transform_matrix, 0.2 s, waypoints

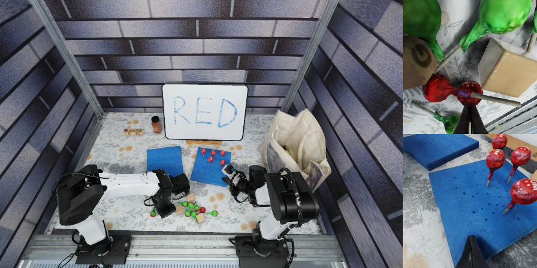R 275 -182 31, 53 68 -51, 80 -60 4, 0. L 127 87 26, -7 11 -99, -83 -56 0, 5. Camera -142 -76 873, 64 0 -77, 0 -100 0
right matrix: 0.279 0.800 0.532 0.275 0.425 -0.599 0.679 -0.182 0.861 0.037 -0.507 0.031; gripper: 0.000
left matrix: 0.552 -0.830 -0.074 0.127 -0.823 -0.557 0.111 0.087 -0.134 0.000 -0.991 0.026; gripper: 0.005

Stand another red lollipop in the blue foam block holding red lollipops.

right matrix: 0.337 0.795 0.503 0.267 0.435 -0.606 0.666 -0.184 0.835 -0.006 -0.551 0.020
left matrix: 0.552 -0.830 -0.074 0.127 -0.823 -0.557 0.111 0.087 -0.134 0.000 -0.991 0.032; gripper: 0.000
